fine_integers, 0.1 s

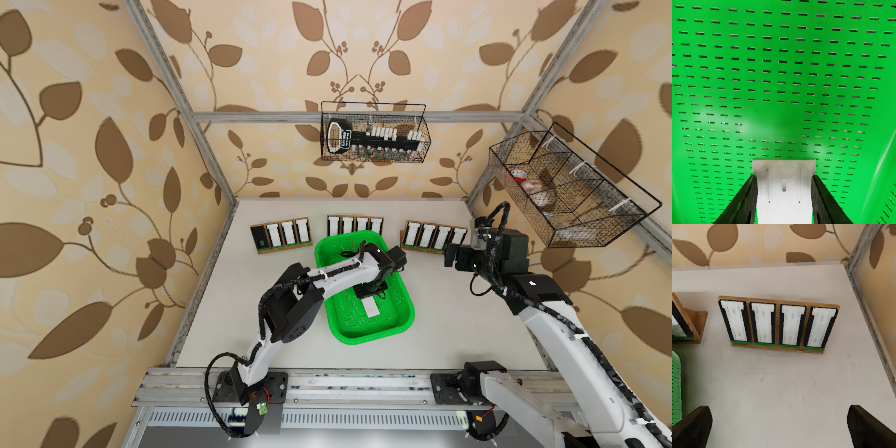R 318 -305 228, 78 -7 -63, -8 -100 0, 94. L 267 -31 46, 12 5 -99, 30 -95 -1, 38. Camera -47 61 792, 63 1 -77, 1 -100 -1
31788,-30535,22791,27970,-1104,13372,9424,26651,-3104,4570,-30649,-4757,-1990,3801

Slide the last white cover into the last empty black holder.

31806,-30554,22820,27964,-1112,13369,9440,26806,-1407,12473,-30520,-4644,-2980,3400
